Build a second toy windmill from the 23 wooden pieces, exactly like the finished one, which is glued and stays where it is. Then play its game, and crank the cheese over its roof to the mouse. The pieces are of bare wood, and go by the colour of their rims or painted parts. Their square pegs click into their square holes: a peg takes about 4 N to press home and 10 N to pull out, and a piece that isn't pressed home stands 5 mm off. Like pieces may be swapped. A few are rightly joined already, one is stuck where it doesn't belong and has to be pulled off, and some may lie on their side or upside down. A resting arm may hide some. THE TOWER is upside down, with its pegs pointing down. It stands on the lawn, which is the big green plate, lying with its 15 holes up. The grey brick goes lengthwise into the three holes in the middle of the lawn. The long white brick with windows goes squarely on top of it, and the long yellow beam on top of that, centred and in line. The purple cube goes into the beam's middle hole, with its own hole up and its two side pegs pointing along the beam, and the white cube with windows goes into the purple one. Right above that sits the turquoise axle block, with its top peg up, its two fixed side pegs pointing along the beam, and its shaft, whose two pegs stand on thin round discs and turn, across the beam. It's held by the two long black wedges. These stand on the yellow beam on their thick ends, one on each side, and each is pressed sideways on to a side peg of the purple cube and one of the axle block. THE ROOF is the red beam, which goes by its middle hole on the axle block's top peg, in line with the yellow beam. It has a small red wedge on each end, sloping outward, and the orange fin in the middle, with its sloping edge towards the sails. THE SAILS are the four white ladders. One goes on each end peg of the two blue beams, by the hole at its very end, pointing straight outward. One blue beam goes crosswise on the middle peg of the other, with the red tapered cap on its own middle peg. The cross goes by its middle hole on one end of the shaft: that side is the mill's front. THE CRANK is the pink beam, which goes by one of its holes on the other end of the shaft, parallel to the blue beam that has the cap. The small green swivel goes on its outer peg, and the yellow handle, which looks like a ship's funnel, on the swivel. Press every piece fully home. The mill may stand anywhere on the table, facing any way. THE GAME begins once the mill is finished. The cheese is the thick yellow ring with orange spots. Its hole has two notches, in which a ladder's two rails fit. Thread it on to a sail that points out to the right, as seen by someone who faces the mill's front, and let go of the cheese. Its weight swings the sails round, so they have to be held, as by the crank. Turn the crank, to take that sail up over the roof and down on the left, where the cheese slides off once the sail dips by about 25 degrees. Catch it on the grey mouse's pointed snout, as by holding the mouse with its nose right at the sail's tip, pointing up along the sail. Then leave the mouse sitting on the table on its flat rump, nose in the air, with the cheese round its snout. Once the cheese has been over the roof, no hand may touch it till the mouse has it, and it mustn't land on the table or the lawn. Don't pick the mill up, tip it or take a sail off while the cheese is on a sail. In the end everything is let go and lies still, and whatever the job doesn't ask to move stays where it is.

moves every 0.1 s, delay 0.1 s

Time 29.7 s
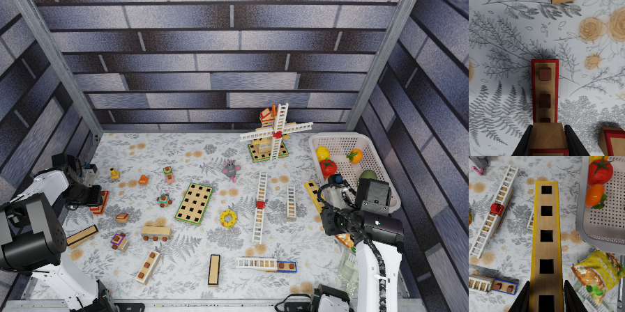C551 R568672334490582556598500518031 L377710365499597524600500505031

L499501502
L499501502
L499501502
L499501502
L499501502
